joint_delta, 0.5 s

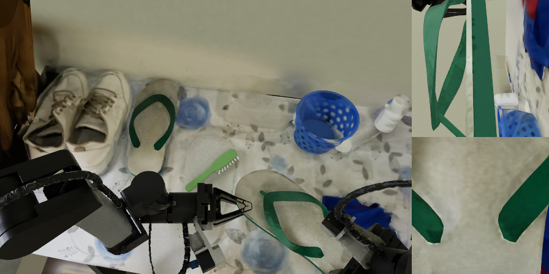R joints -12 58 42 -60 -23 -66, 198 -285 119, 30 33 -89, 83 -55 8, 73. L joints -46 125 43 82 34 95, 265 -102 112, 17 -99 1, 8 1 -100, 10. Camera -8 -74 799, 51 9 -85, 16 -99 0

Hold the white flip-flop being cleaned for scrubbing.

R499498497501500499520 L500498500499500504490
